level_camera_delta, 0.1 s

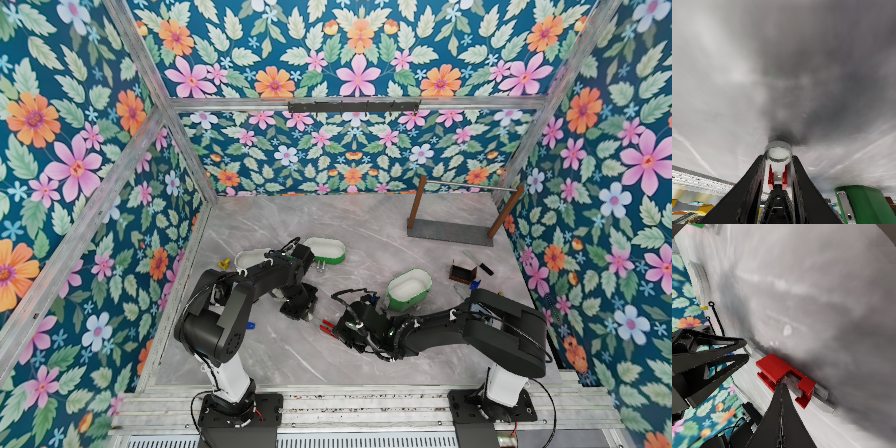R -7 861 305, -62 71 32, 64 70 -32, 0. L -90 863 351, 22 97 -12, 48 0 88, 26. Camera 888, -1 78 63, 100 1 0

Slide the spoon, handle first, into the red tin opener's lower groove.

R500500500500500500500 L510500495499499498474
